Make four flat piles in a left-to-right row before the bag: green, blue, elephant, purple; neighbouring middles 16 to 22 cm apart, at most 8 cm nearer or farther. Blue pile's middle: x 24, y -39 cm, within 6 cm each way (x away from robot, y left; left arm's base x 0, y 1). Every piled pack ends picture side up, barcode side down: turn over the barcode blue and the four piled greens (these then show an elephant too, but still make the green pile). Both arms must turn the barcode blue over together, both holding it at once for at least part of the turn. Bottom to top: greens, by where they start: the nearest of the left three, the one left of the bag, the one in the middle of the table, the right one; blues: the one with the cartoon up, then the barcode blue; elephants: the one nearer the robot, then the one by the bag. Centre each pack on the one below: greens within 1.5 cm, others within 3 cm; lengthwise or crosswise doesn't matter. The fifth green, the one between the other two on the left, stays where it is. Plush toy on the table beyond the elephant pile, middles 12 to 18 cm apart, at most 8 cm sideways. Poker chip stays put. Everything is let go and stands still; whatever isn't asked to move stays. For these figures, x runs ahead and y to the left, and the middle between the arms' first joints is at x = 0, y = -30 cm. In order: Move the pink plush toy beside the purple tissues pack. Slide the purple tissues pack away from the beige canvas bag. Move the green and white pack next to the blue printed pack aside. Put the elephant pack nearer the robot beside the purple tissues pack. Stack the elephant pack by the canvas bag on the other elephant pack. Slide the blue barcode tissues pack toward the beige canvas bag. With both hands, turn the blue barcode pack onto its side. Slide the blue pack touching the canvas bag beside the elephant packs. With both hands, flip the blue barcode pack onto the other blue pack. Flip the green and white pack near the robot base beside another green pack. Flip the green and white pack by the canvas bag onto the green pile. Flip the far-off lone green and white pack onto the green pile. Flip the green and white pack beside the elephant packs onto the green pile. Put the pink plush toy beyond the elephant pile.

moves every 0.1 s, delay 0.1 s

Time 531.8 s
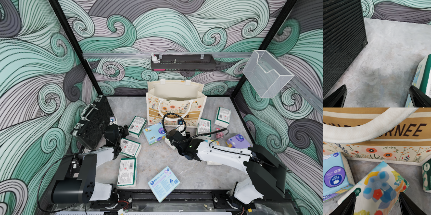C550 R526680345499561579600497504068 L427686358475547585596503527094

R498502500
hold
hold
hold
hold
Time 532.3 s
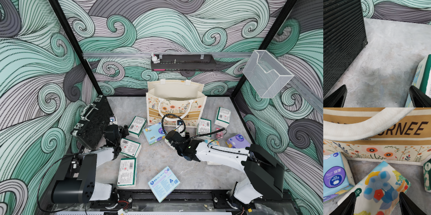C550 R526681345499560580600497503068 L427686358475547585596503527094

R500505501
R499511502
R499520503
R499526504
R500525503
R499521503500499501500
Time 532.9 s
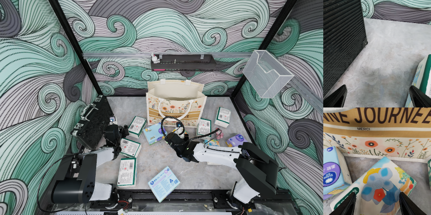C550 R526689345500561579600495503068 L427686358475547585596503527094

R502521498497498499500
R508531491492497494500
R511534487489497492500
R513537484487496490500
R510536479486495490500
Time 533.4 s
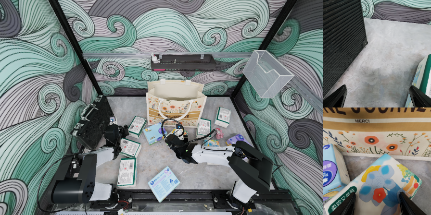C550 R525691346499559581600498502067 L427686358475547585596503527094

R506536474486494491500
R500535464486494491500
R495535455485493491500
R494534450485493491500
R497534450484494491500
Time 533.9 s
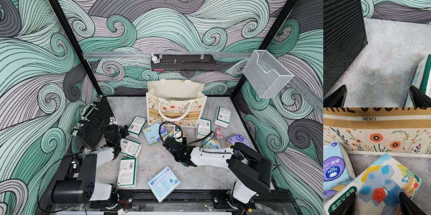C550 R521690341497556583600500503067 L427686358475547585596503527094

R502534456484494490500
R506534461483495490500
R509533468483495489500
R511533473484495489500
R511531477484495489500
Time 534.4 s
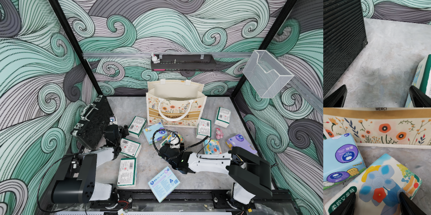C550 R518691334497557582600501503067 L427686358475547585596503527094

R511530480485495490500
R509511488490497493500
R507493497496500496500
R507479497496500496500
R506465497496500496500
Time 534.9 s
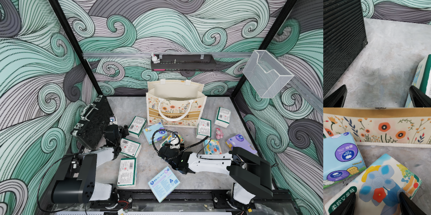C550 R519690334498558581600499503067 L427686358475547585596503527094

R503460497493501500500
R500459498491503504500
R497473496481509509527
R497488493471514512527
R498499491461525514515
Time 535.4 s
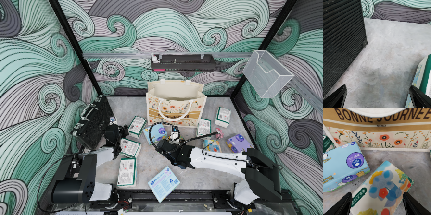C550 R515676334498566575600507497094 L427686358475547585596503527094

R500510486453532514500
R503517479450538511500
R508517472449542508500
R512520470455539504500
R514522470460535502500
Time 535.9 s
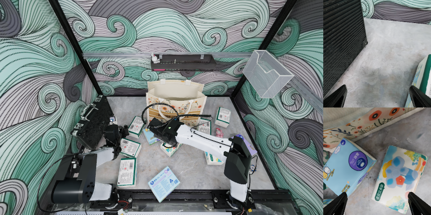C550 R509679336504594535586514451094 L427686358475547585596503527094

R518524471470524499500
R516522477480515498500
R512512482487508498500
R510507487491505498500
R508504489493503498500
